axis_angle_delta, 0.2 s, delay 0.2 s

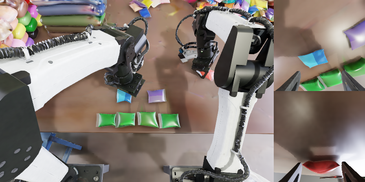R 417 -298 14, -24 -36 -90, 84 -55 -1, 69. L 290 37 75, 1 -7 -100, -45 -89 6, 71. Camera 55 1 565, 42 0 -91, 2 -100 0

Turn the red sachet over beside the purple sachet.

right position: -0.1 -0.2 -0.5; rotation: -0.68 0.72 -0.18 1.1
left position: -0.3 1.2 -0.5; rotation: 0.91 0.37 0.18 4.6; gripper: 7.1
